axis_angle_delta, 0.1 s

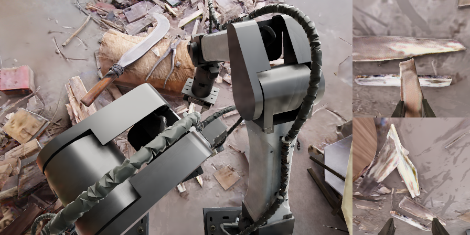R 339 -72 91, -22 9 -97, -39 -92 0, 42. L 157 -24 74, -2 3 -100, -93 -37 1, 20. Camera 63 11 725, 36 -3 -93, -3 -100 2

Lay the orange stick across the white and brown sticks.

right position: -0.7 0.1 -0.2; rotation: 0.06 1.00 -0.04 1.6; gripper: 4.2
left position: 0.4 -1.0 -1.0; rotation: -0.62 -0.43 -0.65 1.9; gripper: 0.0
